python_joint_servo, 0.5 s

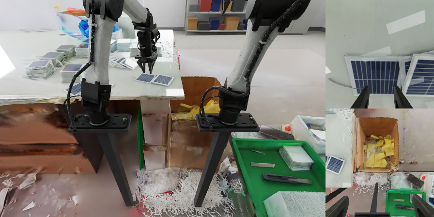R joints -12 77 100 -85 -6 -12, 272 -272 1104, 47 -1 -88, 1 -100 1, 92. L joints -22 118 86 -57 1 -4, 359 82 819, 1 -1 -100, -32 -95 1, 35. Camera -413 4 1205, 77 0 -64, 0 -100 0
right.servo_j([-0.209, 1.340, 1.744, -1.489, -0.097, -0.207])
right.gripper.move(0.092)
left.servo_j([-0.386, 2.066, 1.499, -0.989, 0.009, -0.064])
left.gripper.move(0.035)

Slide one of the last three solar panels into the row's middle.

right.gripper.move(0.093)
left.servo_j([-0.435, 2.117, 1.560, -0.955, -0.071, 0.102])
left.gripper.move(0.000)
